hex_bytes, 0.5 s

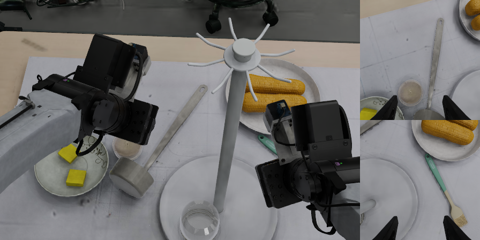R 169 722 359, -9 87 48, 95 -7 29, 63. L -80 715 462, 24 86 45, 92 -5 -38, 63. Camera 818, 0 84 54, 100 0 0

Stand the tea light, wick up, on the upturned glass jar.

99799997490E6576127307EC79C8778F45B766F545
